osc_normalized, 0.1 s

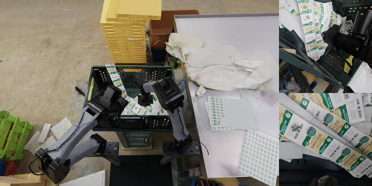R 312 -38 -24, -1 0 -100, -1 -100 0, 16. L 197 85 226, 43 -37 -82, 61 -55 57, 45. Camera -158 1 1008, 48 0 -88, -1 -100 -1

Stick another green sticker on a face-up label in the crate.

[0.001, 0.008, -0.055, 0.000, 0.000, 0.000, 0.71, 0.000, 0.000, 0.000, -0.001, 0.003, -0.003, 0.02]
